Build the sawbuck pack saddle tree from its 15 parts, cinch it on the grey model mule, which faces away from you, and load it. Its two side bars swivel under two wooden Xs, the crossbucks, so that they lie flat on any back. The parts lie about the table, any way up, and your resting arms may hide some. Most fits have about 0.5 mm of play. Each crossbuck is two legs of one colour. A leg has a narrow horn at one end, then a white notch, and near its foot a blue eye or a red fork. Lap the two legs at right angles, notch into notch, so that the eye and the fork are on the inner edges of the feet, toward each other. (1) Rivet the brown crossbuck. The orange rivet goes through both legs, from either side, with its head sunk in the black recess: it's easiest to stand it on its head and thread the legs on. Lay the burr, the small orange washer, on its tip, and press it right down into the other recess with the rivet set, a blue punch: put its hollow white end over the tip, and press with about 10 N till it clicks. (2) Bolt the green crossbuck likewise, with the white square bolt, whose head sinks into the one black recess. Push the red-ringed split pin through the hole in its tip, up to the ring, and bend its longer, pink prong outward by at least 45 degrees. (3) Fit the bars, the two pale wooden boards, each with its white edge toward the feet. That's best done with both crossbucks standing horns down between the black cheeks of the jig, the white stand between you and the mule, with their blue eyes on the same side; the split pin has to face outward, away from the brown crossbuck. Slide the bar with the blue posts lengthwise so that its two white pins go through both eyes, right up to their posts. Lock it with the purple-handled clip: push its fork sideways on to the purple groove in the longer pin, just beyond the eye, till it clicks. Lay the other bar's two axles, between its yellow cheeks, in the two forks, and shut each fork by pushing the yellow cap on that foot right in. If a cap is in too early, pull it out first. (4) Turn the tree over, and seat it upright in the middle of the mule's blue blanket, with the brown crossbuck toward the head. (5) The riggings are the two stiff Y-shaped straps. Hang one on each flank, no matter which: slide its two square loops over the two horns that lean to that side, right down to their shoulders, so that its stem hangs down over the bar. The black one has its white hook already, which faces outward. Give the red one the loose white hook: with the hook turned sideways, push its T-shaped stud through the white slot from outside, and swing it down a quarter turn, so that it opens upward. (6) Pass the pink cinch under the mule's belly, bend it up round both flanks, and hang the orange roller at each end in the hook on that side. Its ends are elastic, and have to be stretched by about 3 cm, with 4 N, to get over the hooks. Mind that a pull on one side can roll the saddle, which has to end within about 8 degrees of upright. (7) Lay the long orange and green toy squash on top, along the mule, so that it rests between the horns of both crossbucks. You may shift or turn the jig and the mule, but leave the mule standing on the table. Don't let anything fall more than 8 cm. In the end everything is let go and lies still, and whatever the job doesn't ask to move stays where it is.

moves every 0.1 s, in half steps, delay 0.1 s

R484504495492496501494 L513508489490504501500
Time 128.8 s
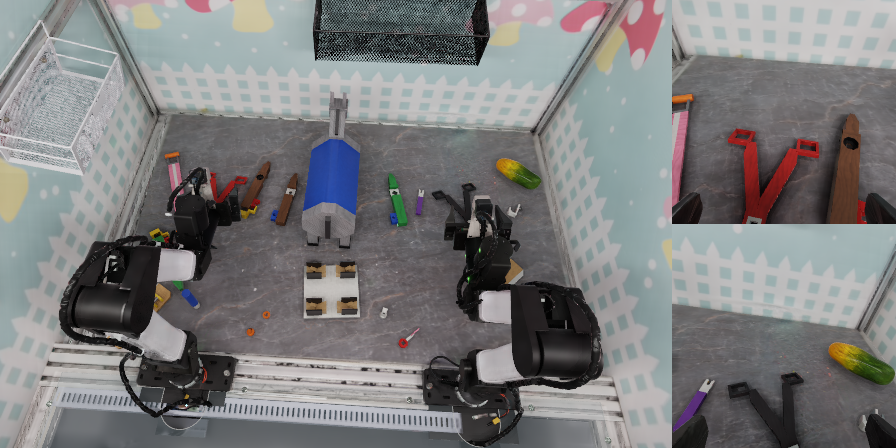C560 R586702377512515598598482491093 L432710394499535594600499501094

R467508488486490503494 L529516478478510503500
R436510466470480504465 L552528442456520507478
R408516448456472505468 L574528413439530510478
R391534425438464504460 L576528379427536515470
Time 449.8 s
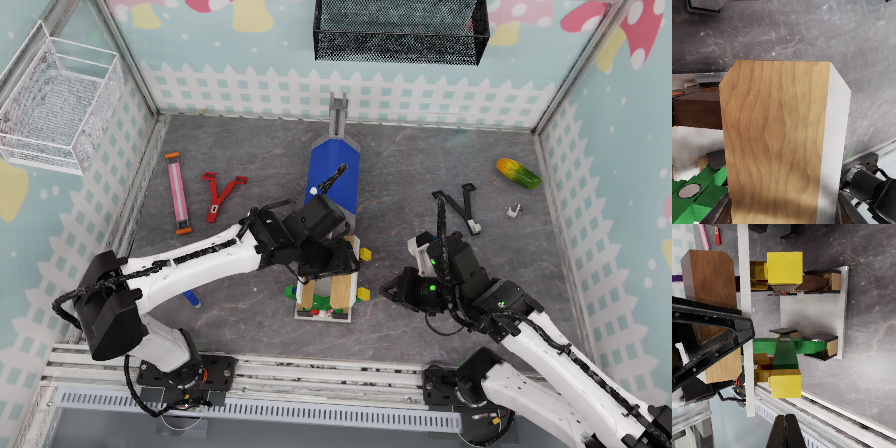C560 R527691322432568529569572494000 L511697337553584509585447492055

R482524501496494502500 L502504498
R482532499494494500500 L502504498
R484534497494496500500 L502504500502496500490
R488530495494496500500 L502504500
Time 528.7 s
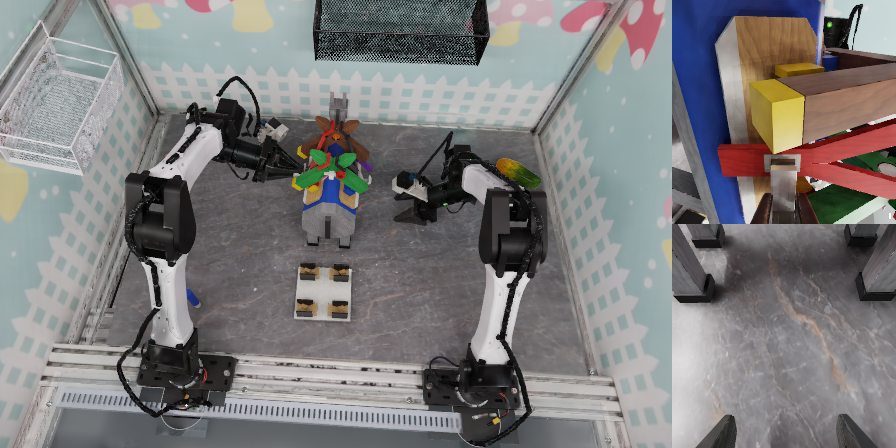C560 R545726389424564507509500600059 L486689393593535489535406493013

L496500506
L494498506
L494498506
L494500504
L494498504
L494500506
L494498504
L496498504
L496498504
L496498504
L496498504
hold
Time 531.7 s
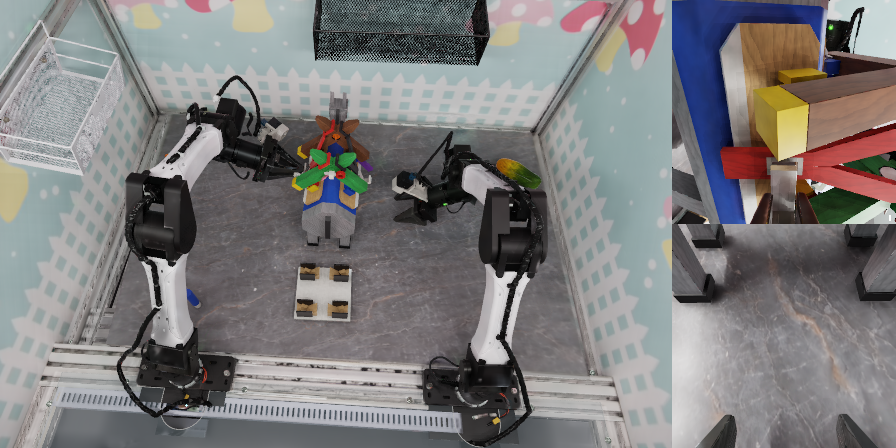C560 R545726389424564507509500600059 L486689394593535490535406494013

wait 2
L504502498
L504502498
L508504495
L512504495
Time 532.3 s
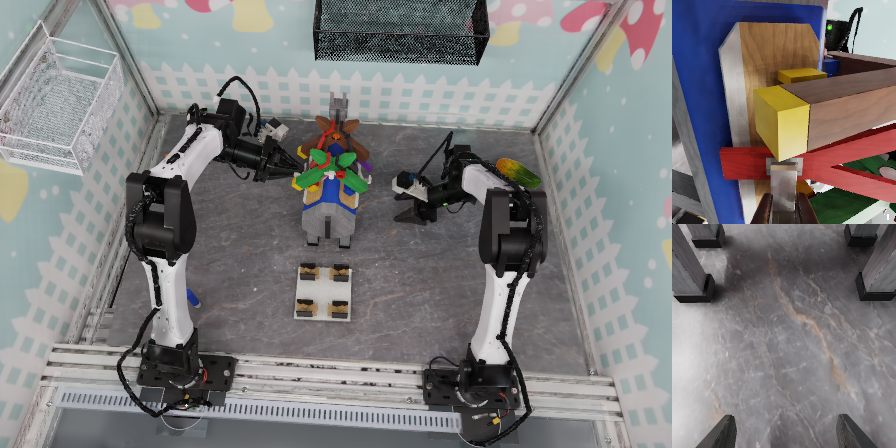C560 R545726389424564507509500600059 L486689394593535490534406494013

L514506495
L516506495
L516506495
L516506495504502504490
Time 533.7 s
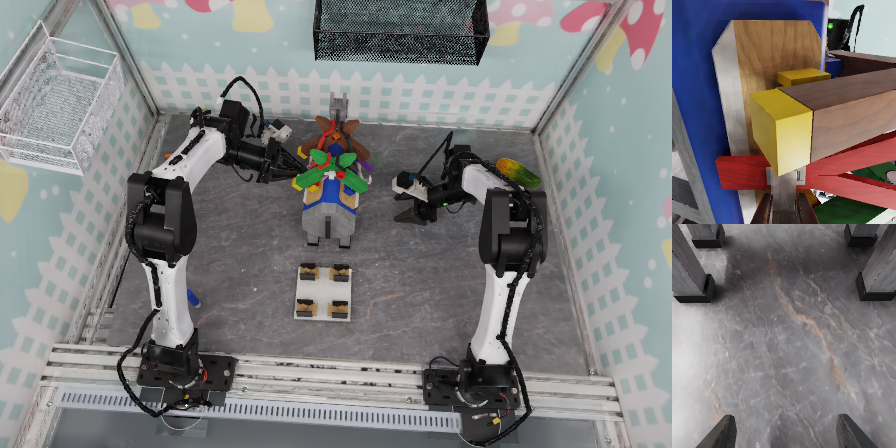C560 R545726389424564507509500600059 L488690393593535490534406490013

L500508500556522496490
L500508502560524496490
L500508502562524494490
L500508502562526494490
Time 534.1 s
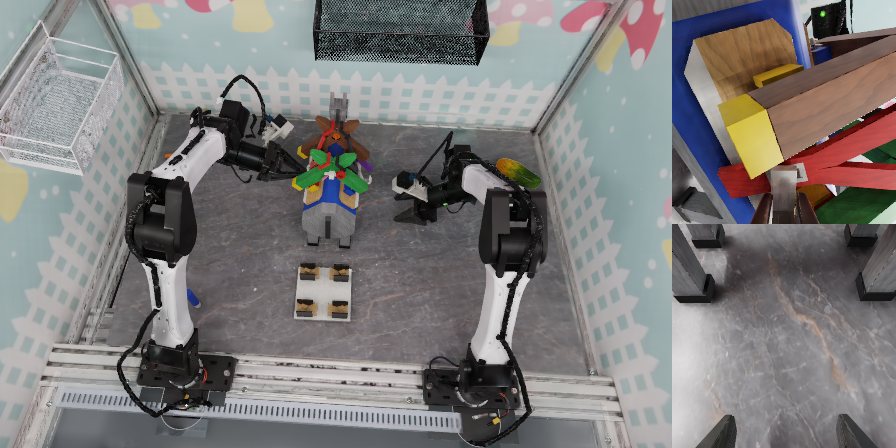C560 R545726389424564507509500600059 L488691393592537491531412464013

L500508502562526494490
L500508504562526492490
L500508504560526492490
L500508506560526492490
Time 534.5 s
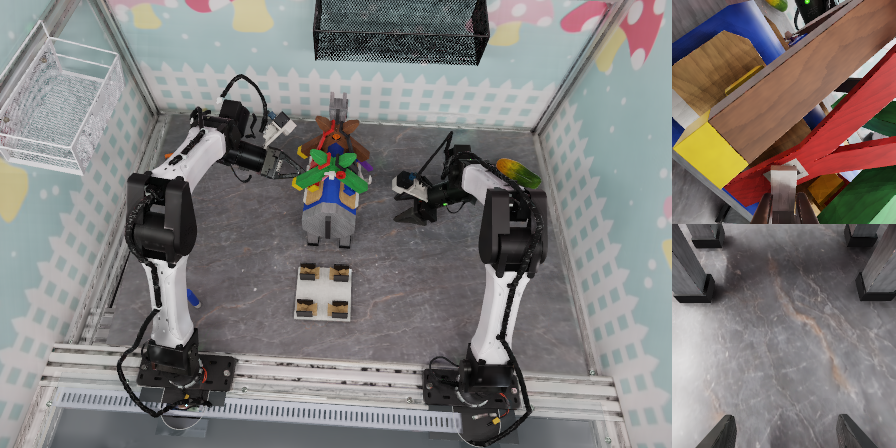C560 R545726389424564507509500600059 L487691394592539491525427436013

L500508506557528490490
L500508506557528490490
L500506506559528490490
L500506506559526490490
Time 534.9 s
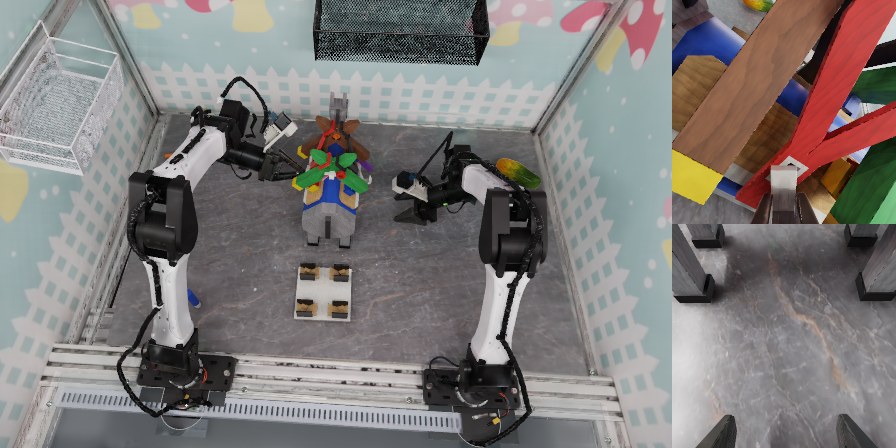C560 R545726389424564507509500600059 L487692394592539491514448416013

L500506506559526490490
L501506508559526490490
L501506508557526490490
L501506508557526490490
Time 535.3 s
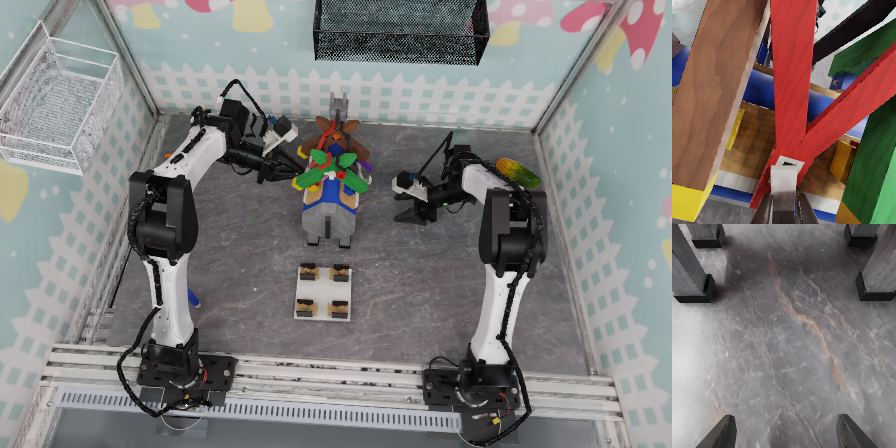C560 R545726389424564507509500600059 L487692395591540492502475403013

L501506508550524493490
L500504506542520493490
L502504504526514494490
L500504502514508495490
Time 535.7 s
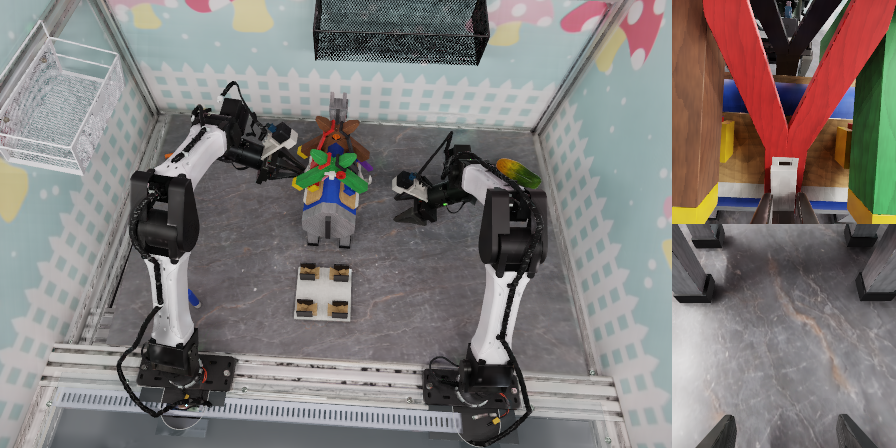C560 R545726389424564507509500600059 L487692395591540492492499400013

L500504502506506496490
L500504502
L502504502
L502504502
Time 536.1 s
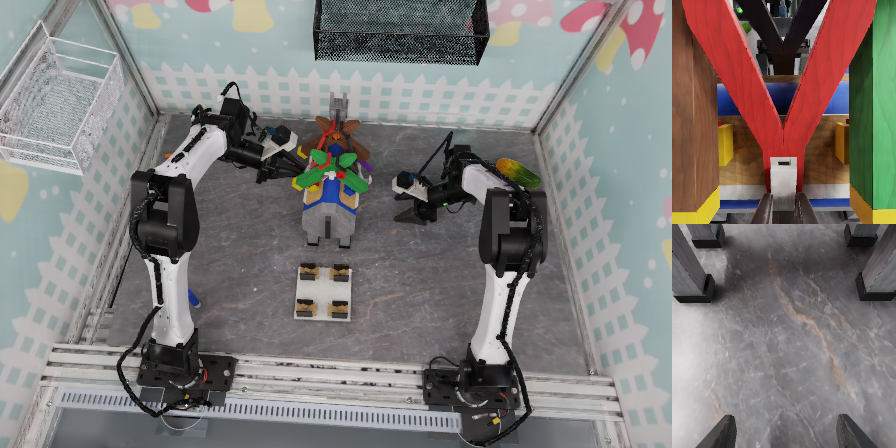C560 R545726389424564507509500600059 L487692396591540492489505401013

L500504500
L500504500
hold
hold
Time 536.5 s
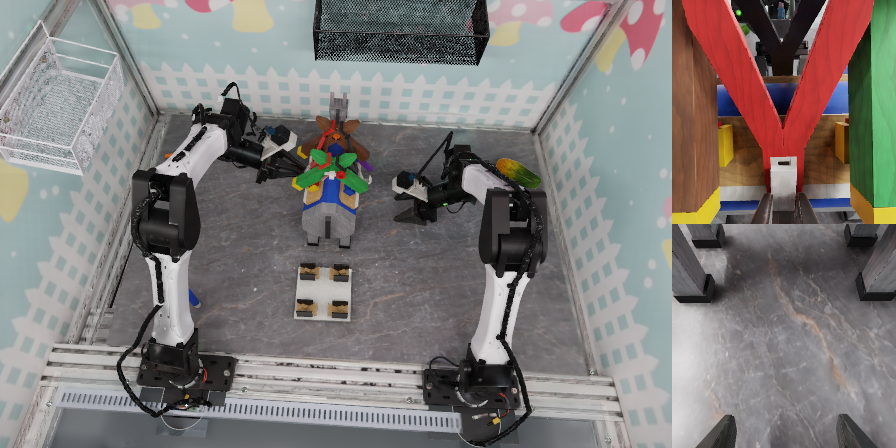C560 R545726389424564507509500600059 L487692396592539491488505401013

hold
hold
hold
L500502502498498500515
L500502502500498500515
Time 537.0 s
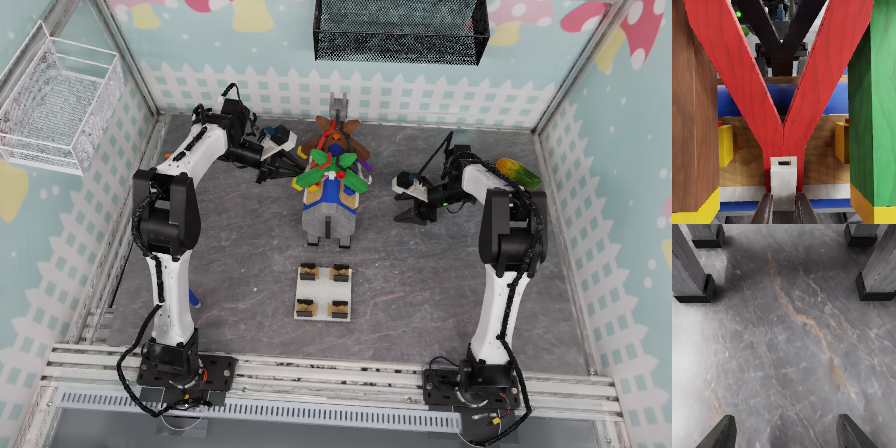C560 R545726389424564507509500600059 L487693396592538491488504401013

L490500501498498500512
L480490501
L454480503
L436468504
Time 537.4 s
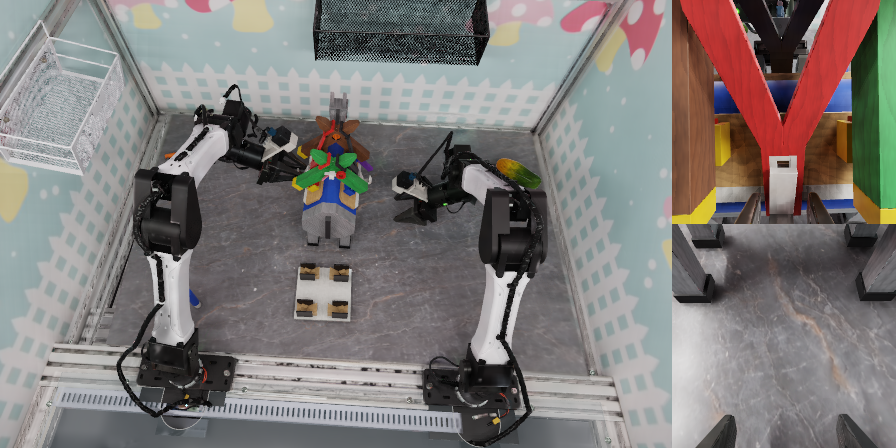C560 R545726389424564507509500600059 L487694395592538490488503401026

L412462506500496504500
L404462498496496506500
L403488482482486523514
L404512470468476536514
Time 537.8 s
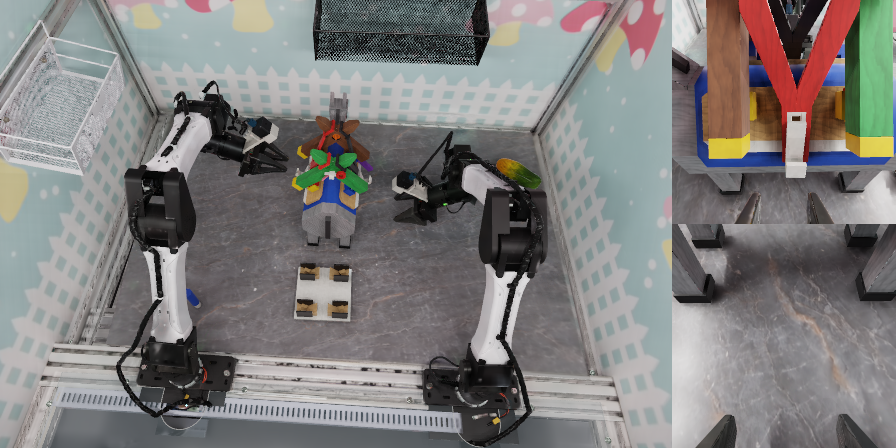C560 R545726389424564507509500600059 L476690399591540493491504401029

L397540463454456555525
L389544461450438567518
L380534470459420571513
L373532485467408572500
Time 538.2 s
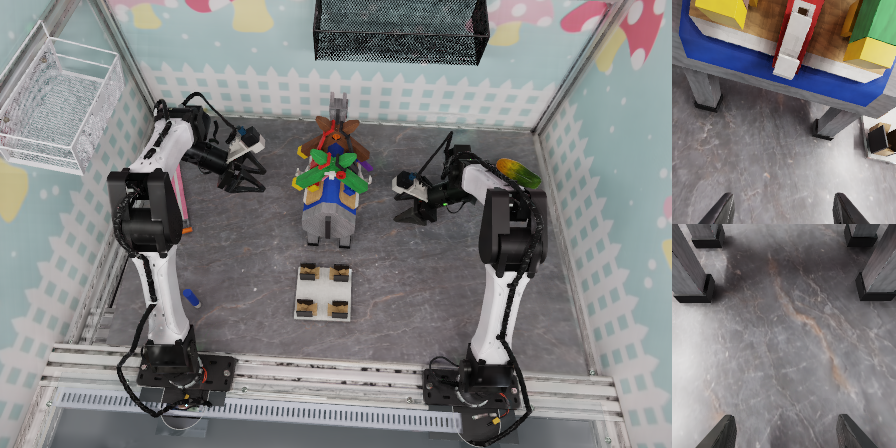C560 R545726389424564507509500600059 L462700393579561495511478403057

L365534495474394568500
L360536501480386563500
L356530500490378555500
L354520502499374550500
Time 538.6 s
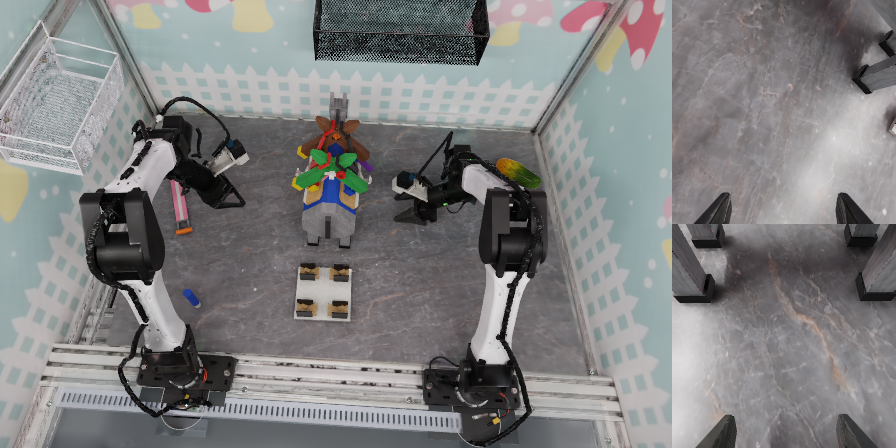C560 R545726389424564507509500600059 L443710386548587513566474429060

L352508500511368543500
L354498500519366539500
L357492496528370532500
L361488495534374528500
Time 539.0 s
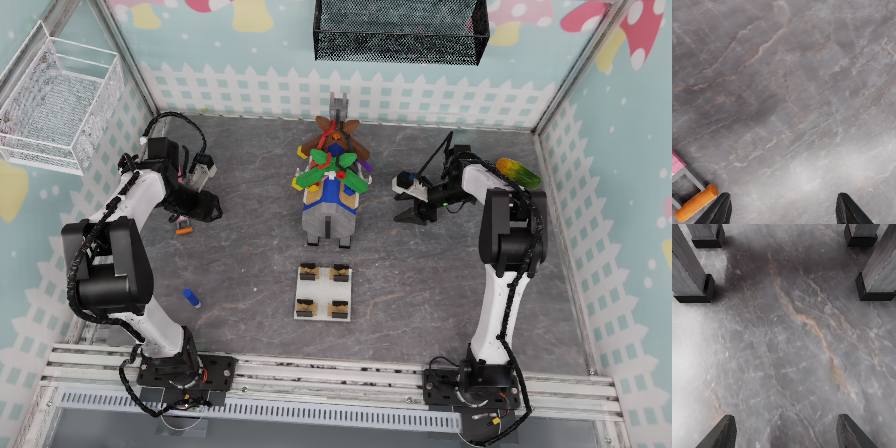C560 R545726389424564507509500600059 L427716381519594528595489472060

L386496500536396524500
L406504506533418518500
L435504518529446514500
L451498523527466510500
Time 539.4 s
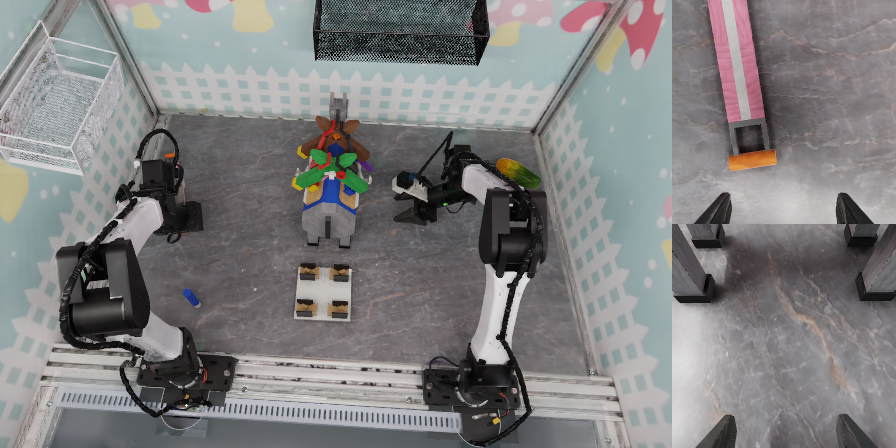C560 R545726389424564507509500600059 L414722377494593537599500516060

L464484526523478509500
L469480522518484507500
L473480516515488507500
L475482510513490507500
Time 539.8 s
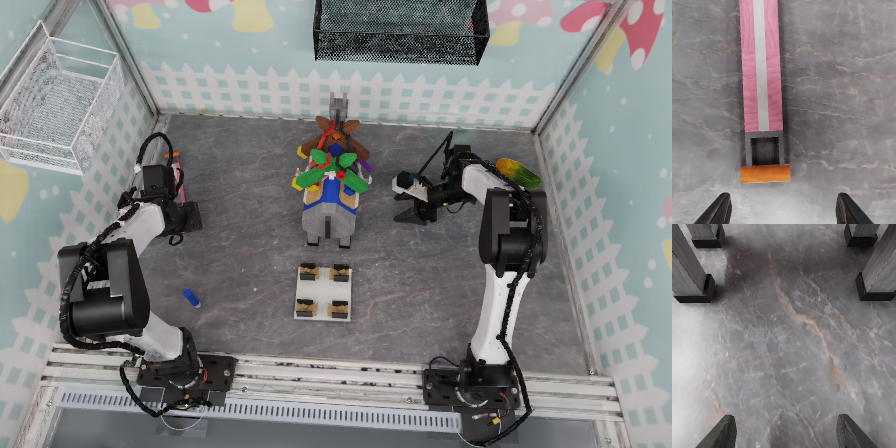C560 R545726389424564507509500600059 L412723379490590541597500524060

L476484508511490507500
L476486508510490505500
L480484505508492505500
L486486505508496503500
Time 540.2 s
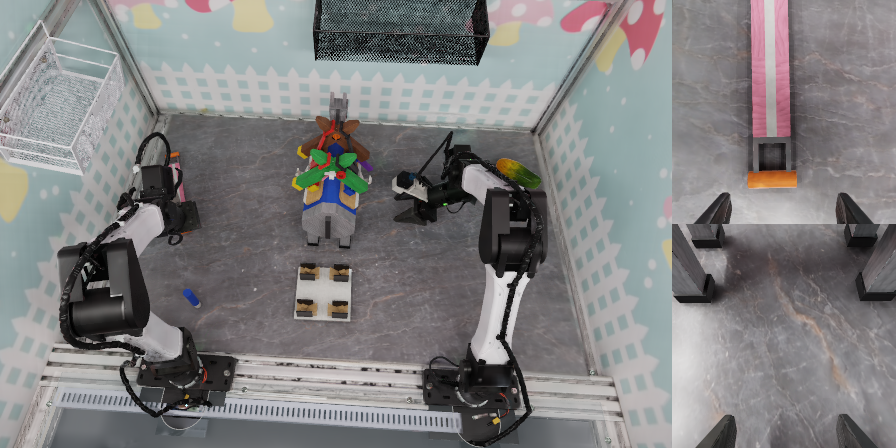C560 R545726389424564507509500600059 L410723379487590543596501527060

L494486504506498504500
L498488502
L500492502
hold
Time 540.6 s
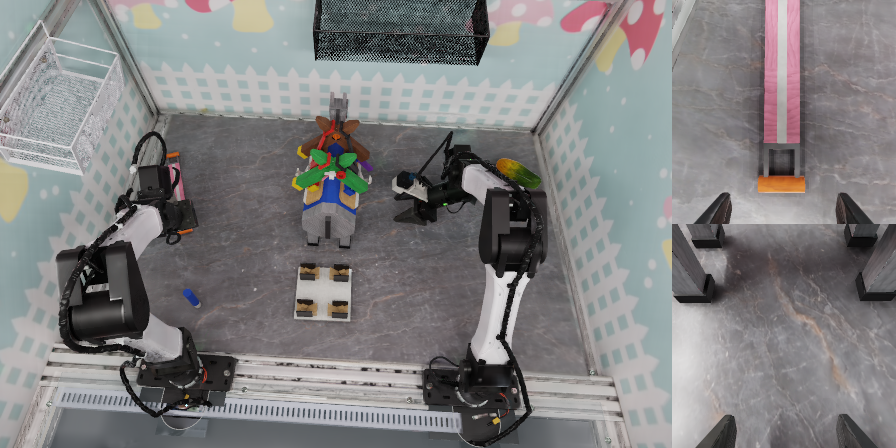C560 R545726389424564507509500600059 L409721380484588545596502528060

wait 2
L502518498498500498500
L502534498
L502534498
L502540498496500496500
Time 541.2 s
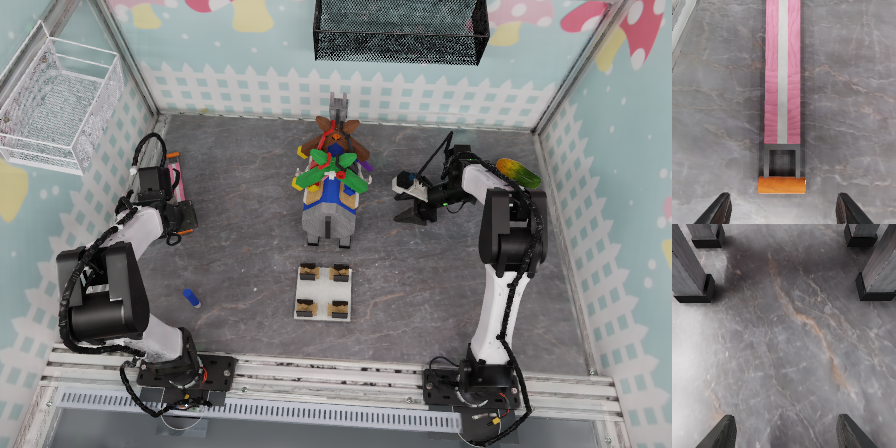C560 R545726389424564507509500600059 L409722380484588546596502529060

L500542502
L502544500
L502544500
L502536500
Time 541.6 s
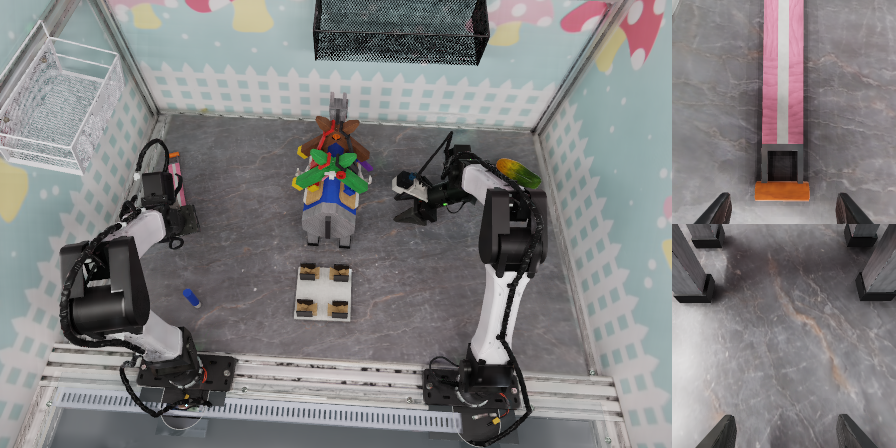C560 R545726389424564507509500600059 L409727379484588545596502529060

L500534502
L502532502
L502534500
L502532500
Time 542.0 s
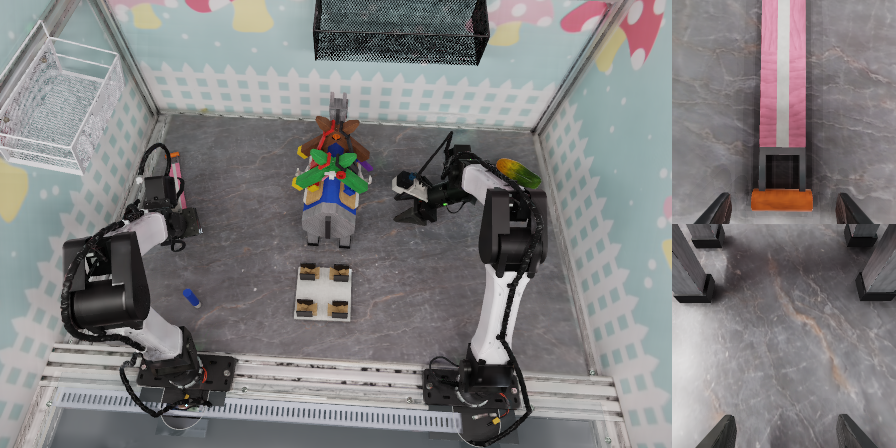C560 R545726389424564507509500600059 L409730380484588545596502529060

L502526498
L502522500
L502518498
L502518496496500494500
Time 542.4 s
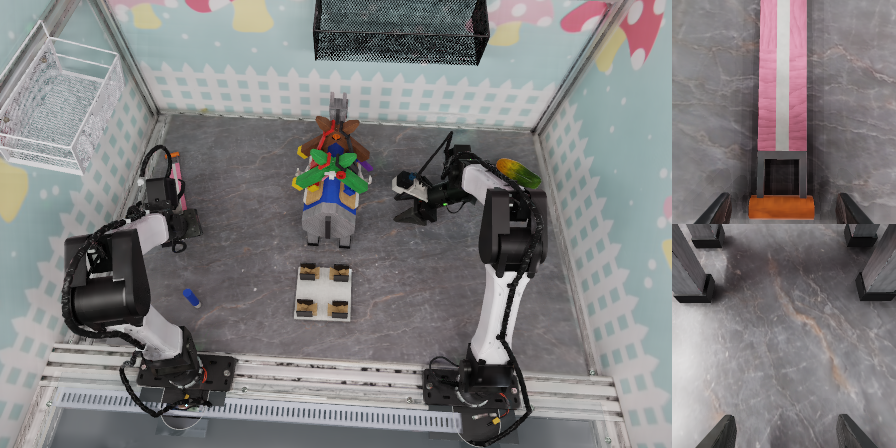C560 R545726389424564507509500600059 L409731380484587546596502529060

L502518496496500494500
L504520496496500494500
L504516496
L504510498
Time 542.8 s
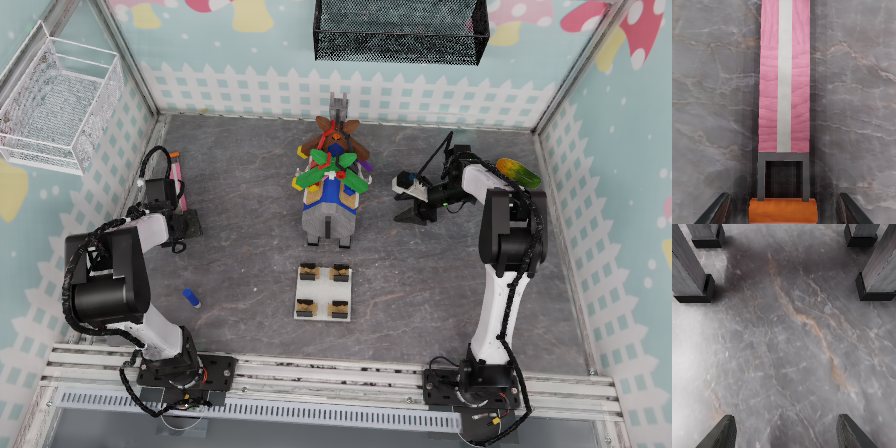C560 R545726389424564507509500600059 L408732380485588545596501529060

L502504498
hold
hold
L500502500500500500460
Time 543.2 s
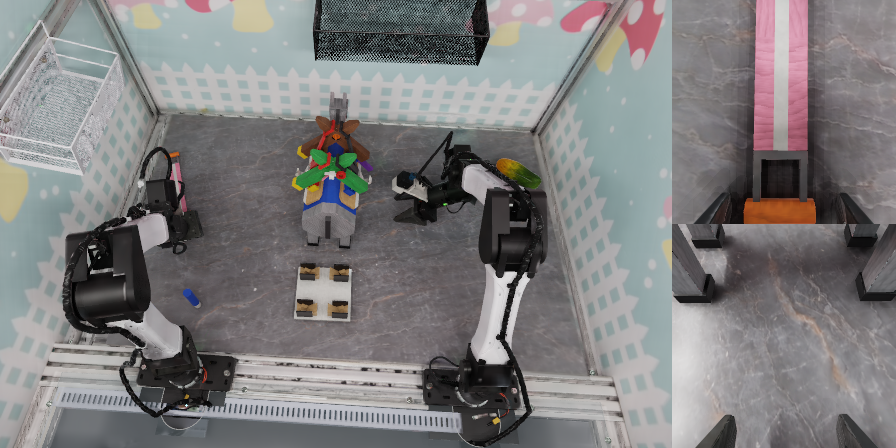C560 R545726389424564507509500600059 L409733379487589544596500529060

L500500500500500502460
L500500500500500502460
L500500500498500502465
L500500500498500502465
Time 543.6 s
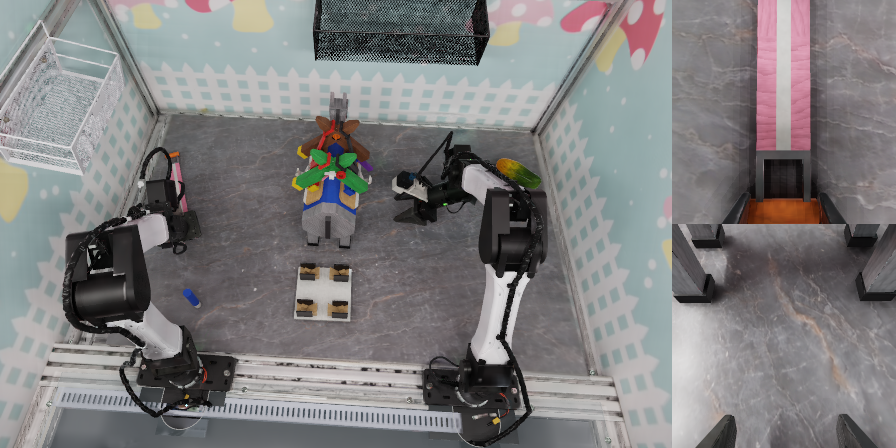C560 R545726389424564507509500600059 L409733379487589545596500529037

L500500500498500502465
L500494500500502502490
L500488498
L506480496500516502490
L513472491502528502490
L525468486504548504490
L531468482506562504490
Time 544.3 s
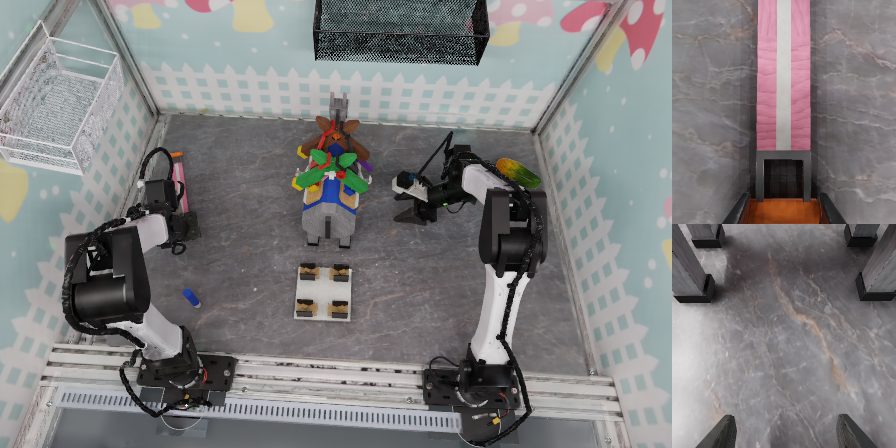C560 R545726389424564507509500600059 L409732379488589545597501523037

L539476479506572504490
L543484479506578502490
L547486479506582500490
L549486479508584499490
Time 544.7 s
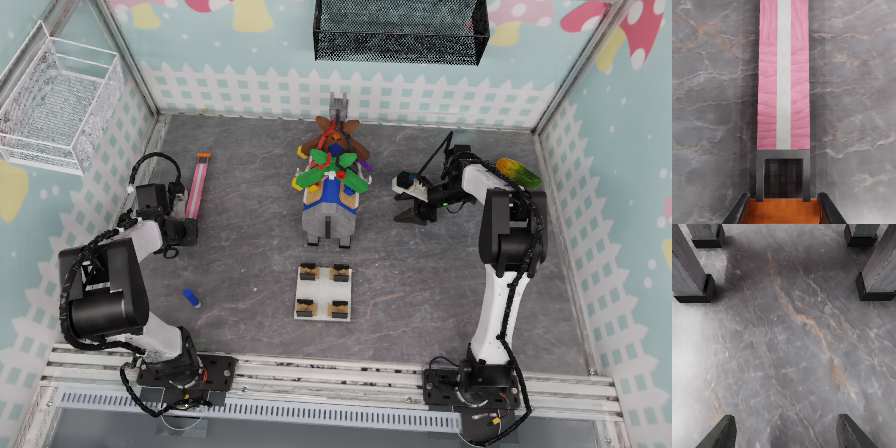C560 R545726389424564507509500600059 L413730376501588548600502494037

L551486481510586497490
L553484480510586495490
L553484482510586493490
L553484488511586491490
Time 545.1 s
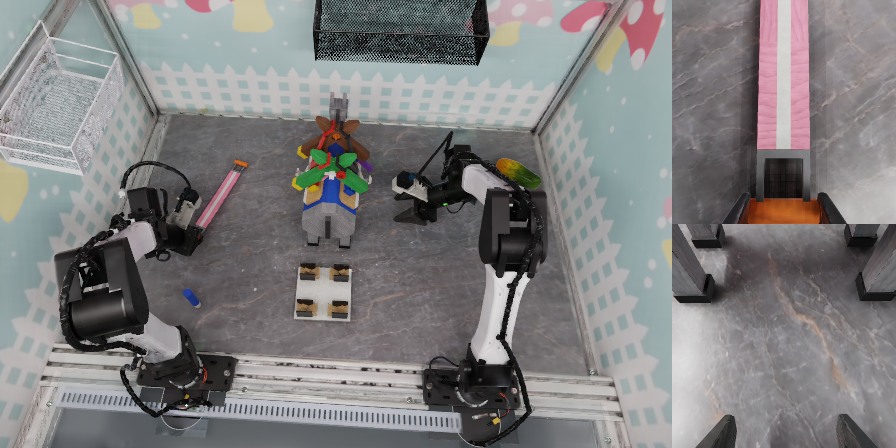C560 R545726389424564507509500600059 L418731373519587545591502458037

L552484497511586489490
L554484498511586487490
L554482504511586485490
L557482506511584481490
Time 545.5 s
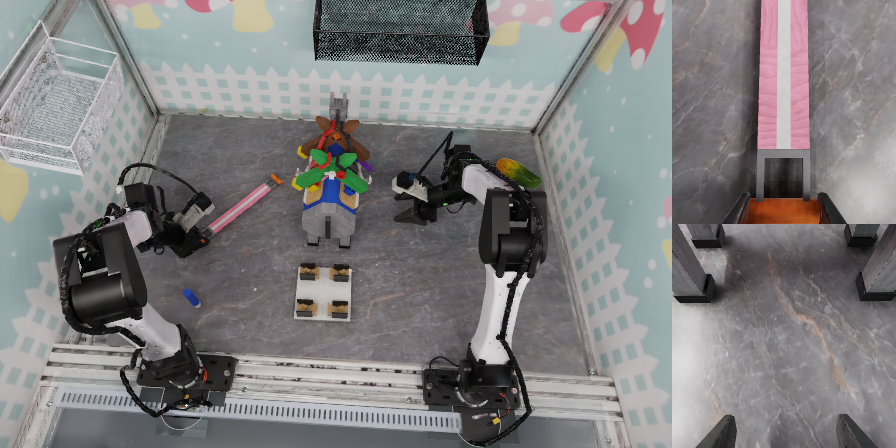C560 R545726389424564507509500600059 L423731373537586536569501427037

L565484516510582477490
L574484523510580475490
L591482536508576471490
L607480543506572468490
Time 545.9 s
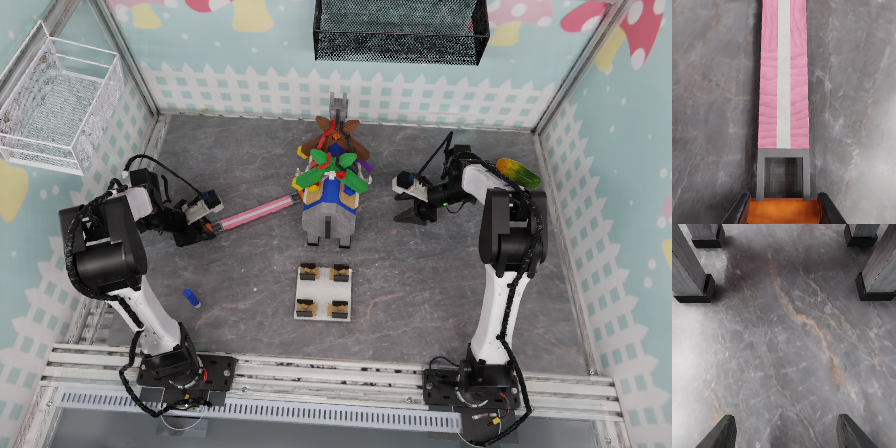C560 R545726389424564507509500600059 L428732379552582523538502407037

L617478546504564466490
L623478542500554464490
L622478532496544464490
L622478526494536466490
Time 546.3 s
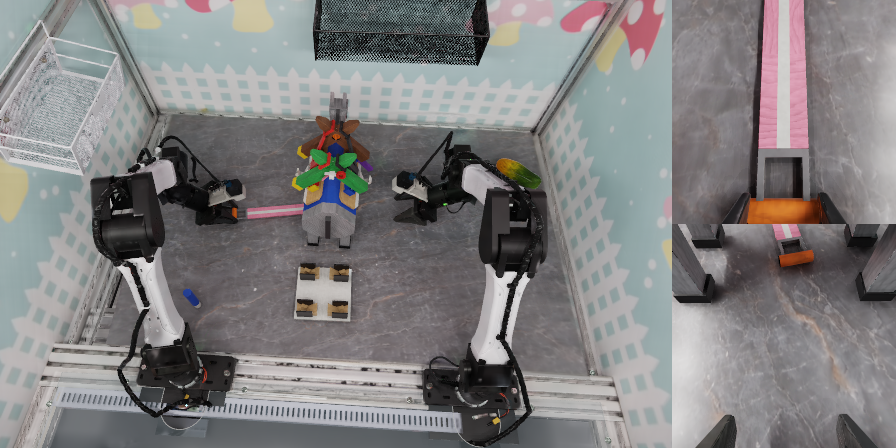C560 R545726389424564507509500600059 L443733391564576508507504400037

L617482512492526468490
L615486504490520473490
L606490497488512475490
L600492497488508477490
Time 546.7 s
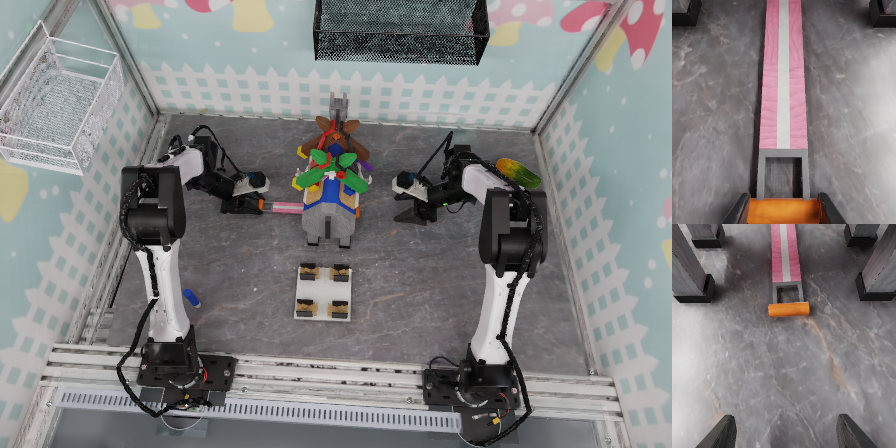C560 R545726389424564507509500600059 L460732396571570499493506400037

L582494496489504481490
L564496498491502485490
L542496497491500487490
L526496496493500488490
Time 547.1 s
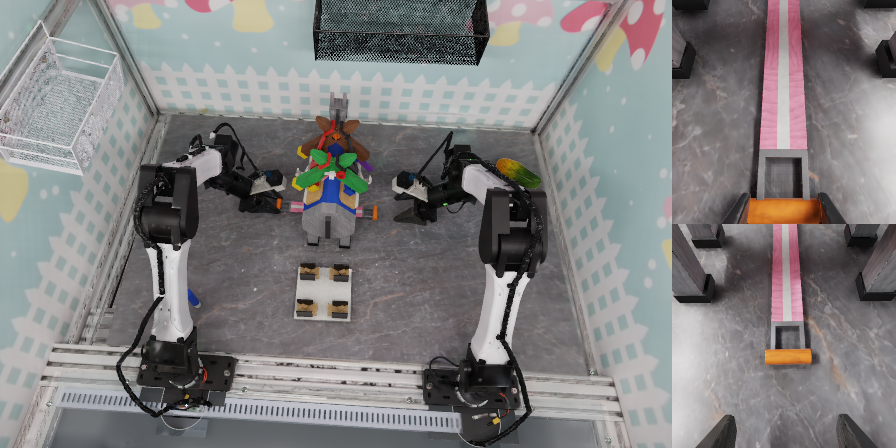C560 R545726389424564507509500600059 L470732397574567496491504401037

L518496495493500490490
L516496493493502490490
L515496491493502490490
L515496491493502490490
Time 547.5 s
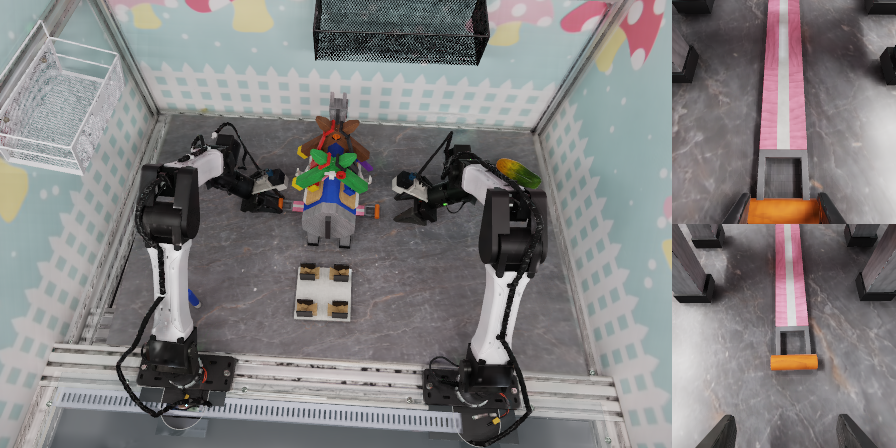C560 R545726389424564507509500600059 L471732397575566496492504400037

L514496493495502492490
L512496493496502494490
L508496493
L504496494
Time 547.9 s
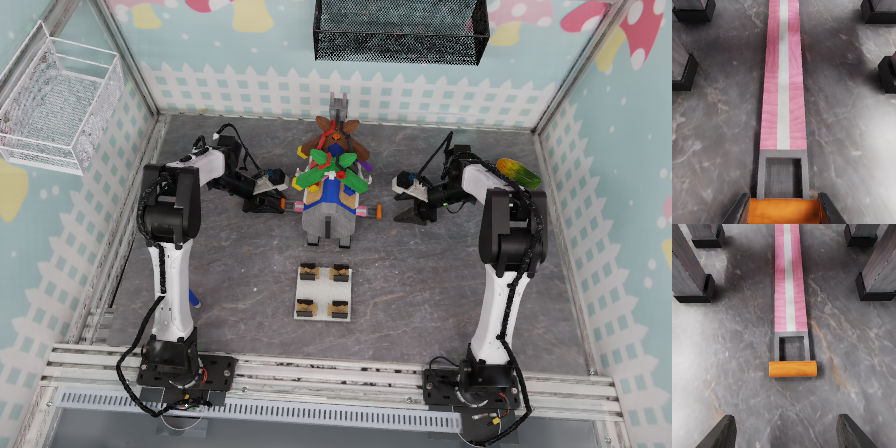C560 R545726389424564507509500600059 L473732397577563495491503400037

L500496496
L498496496
L498496498
L498496500
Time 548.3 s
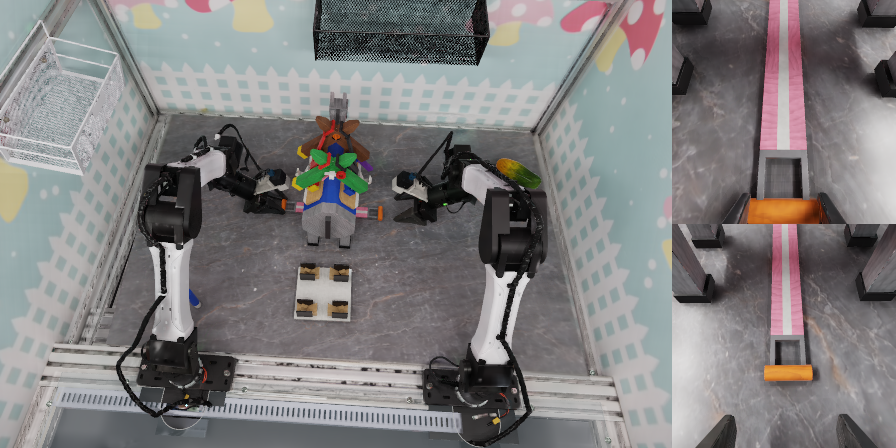C560 R545726389424564507509500600059 L473732397577563494491502400037

L498496500
L498496502
L498496502
L500496502
L500496502
L500496502
L500496502
L500496502
L500496502
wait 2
R492506501
R486510501
R474520502500498500500
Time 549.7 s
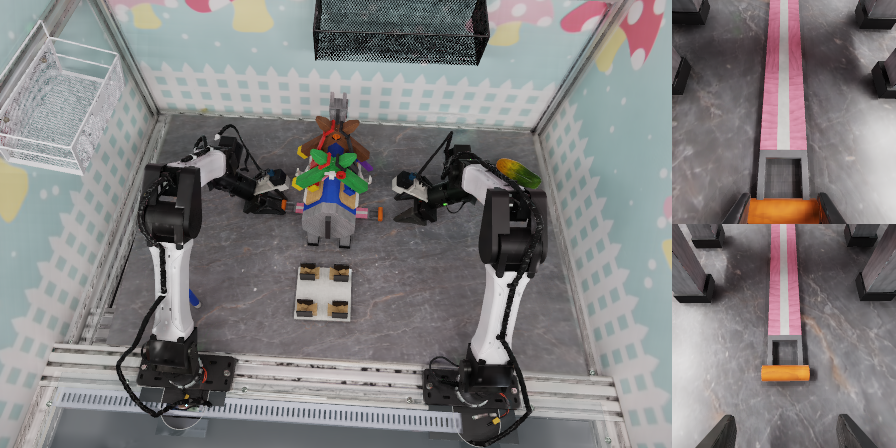C560 R545726390424564507509500600059 L473732396577563493491501400037

R466526500
R464530500
R470534500
R478534501
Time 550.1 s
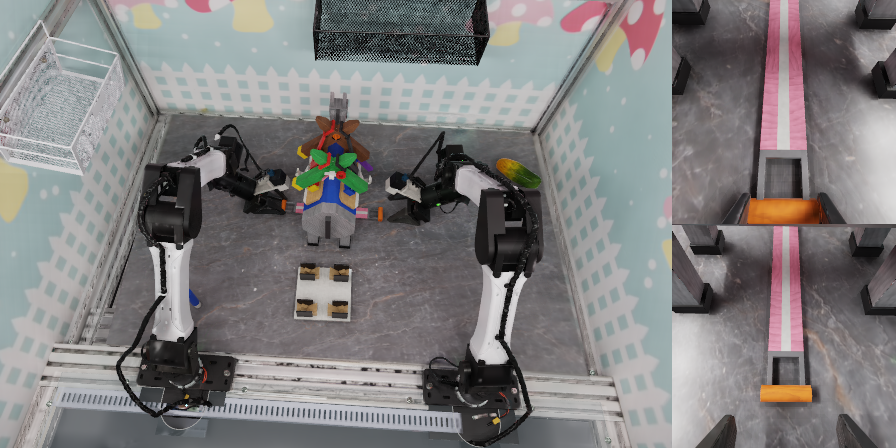C560 R540727390423564507508498600059 L473732396577563493491501400037

R482534503
R482532503
R484530501
R484530499
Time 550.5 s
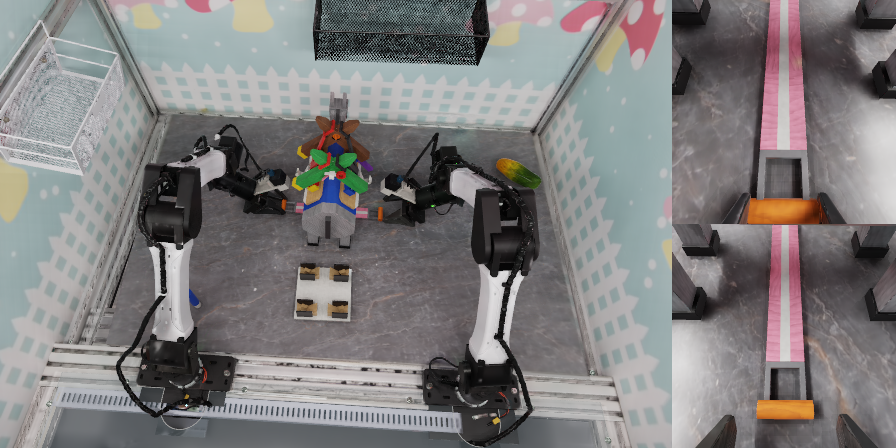C560 R538729390423564507508498600059 L473732396578563493491501400037

R486530499
R488528499
R492526499
R496524498
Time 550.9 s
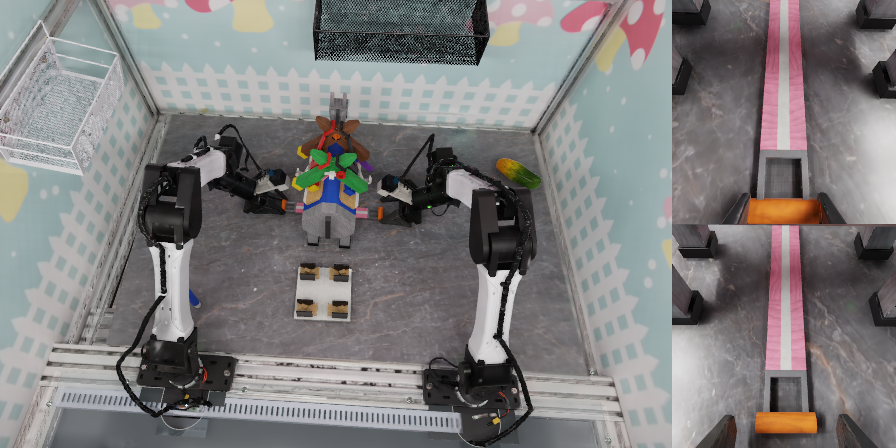C560 R536730390423563507508499600059 L473732396578563493491501400037

R498522498
R498524498
R498520498
R498512498
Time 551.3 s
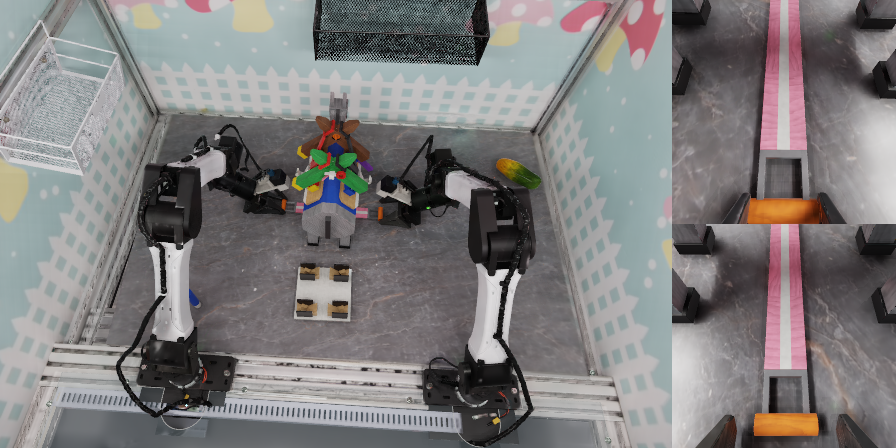C560 R536732390423564507508499600059 L473732396578563493491501400037

hold
hold
hold
hold
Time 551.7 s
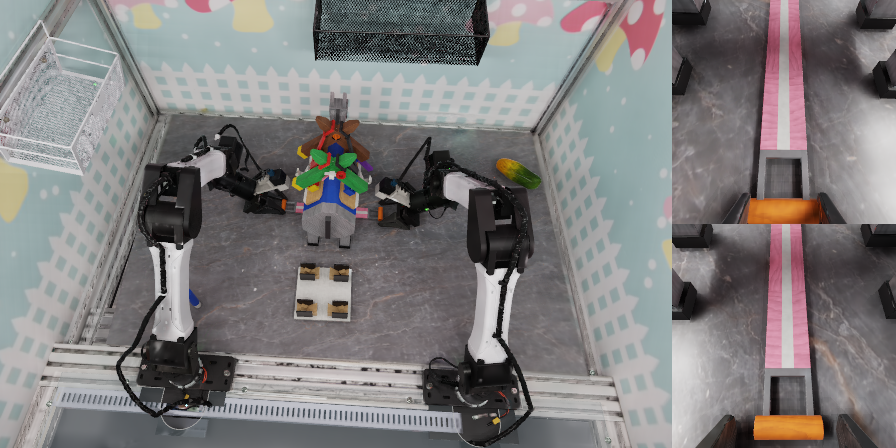C560 R535733390424564507508500600059 L473732396578563493491501400037

hold
R500498500500498502460
R500498500500498502460
R500498500500498502460
R500498500500498502464
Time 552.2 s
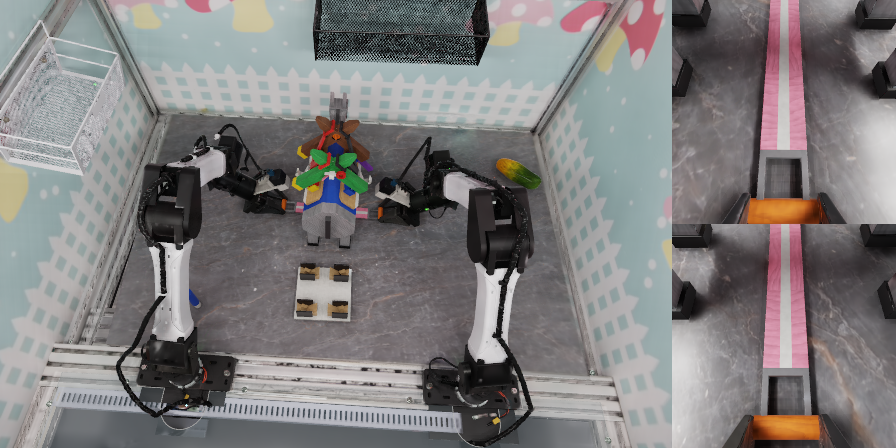C560 R535733390424564507509500600037 L473732396578563494490502400037

R500498500500498502464
R500498500500498502464
R502488500501498510490 L498492500499500492490
R506478500501498518490 L496482502499500484490
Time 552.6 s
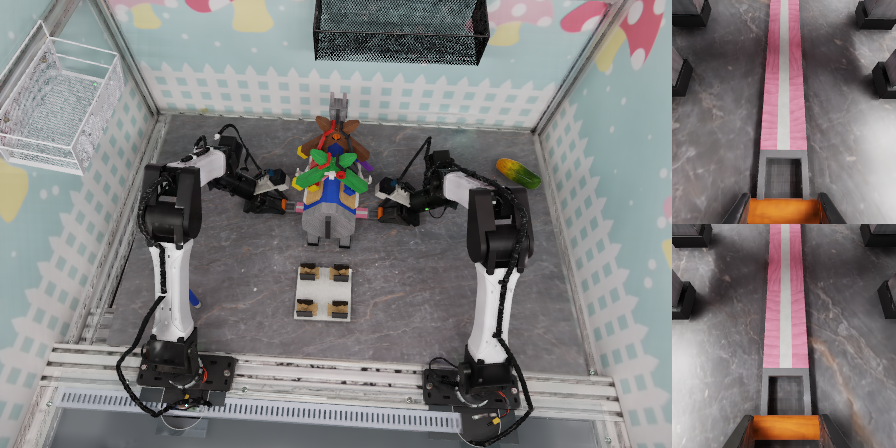C560 R535733390424564507508500600037 L473732396578563494490502400037

R506450498502498532490 L496454500498502472490
R504426496503496544490 L492432501500502464490
R502404498505498542490 L494414502500502466490
R498388498506498536490 L496406500502502472490
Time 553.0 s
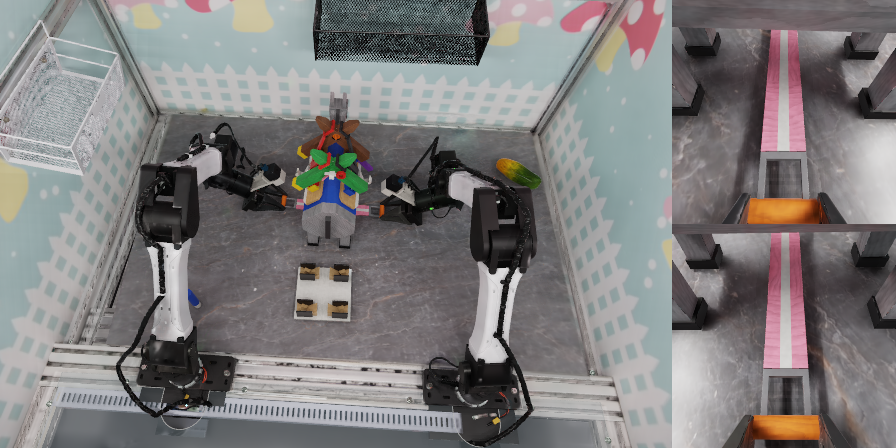C560 R536729390417555506508501600037 L473726396585553493491501400037

R490376497505498522490 L504400498503502486490
R484360497507498512490 L508394497506502496490
R476356500506498500490 L516398499509502507490
R472364498503500492490 L524408496505502514490
